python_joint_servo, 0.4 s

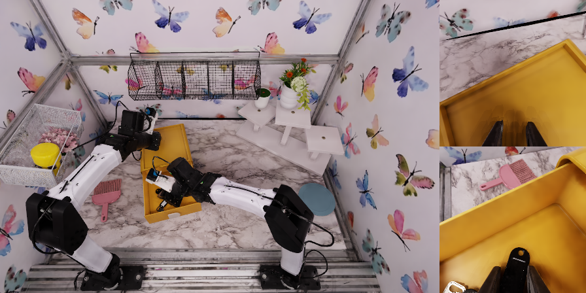R joints 58 105 78 -16 -14 -13, 244 142 169, 19 74 -65, 97 -25 0, 25. L joints -16 94 84 -34 0 0, 448 187 237, 70 -18 -70, -25 -97 -1, 21. Camera -117 -62 893, 62 0 -78, 0 -100 0
right.servo_j([1.019, 1.827, 1.366, -0.281, -0.237, -0.228])
right.gripper.move(0.025)
left.servo_j([-0.286, 1.647, 1.460, -0.588, -0.007, -0.006])
left.gripper.move(0.021)

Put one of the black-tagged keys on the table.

right.servo_j([1.008, 1.873, 1.431, -0.311, -0.242, -0.240])
right.gripper.move(0.023)
left.servo_j([-0.281, 1.665, 1.434, -0.641, -0.001, -0.005])
left.gripper.move(0.020)
